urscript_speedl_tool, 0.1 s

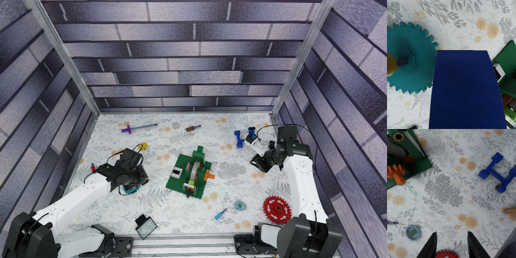R 265 696 400, -29 86 41, 73 -7 67, 40. L -227 792 358, 17 91 36, 83 -33 45, 18. Camera 903, 0 78 63, 100 0 0

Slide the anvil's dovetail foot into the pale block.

speedl(in_tool([0.000, 0.000, 0.000, 0.00, 0.00, 0.00]), a=5) # right
rq_move(148) # right
speedl(in_tool([0.018, 0.128, 0.101, -0.36, 0.71, 1.01]), a=5) # left
rq_move(255) # left
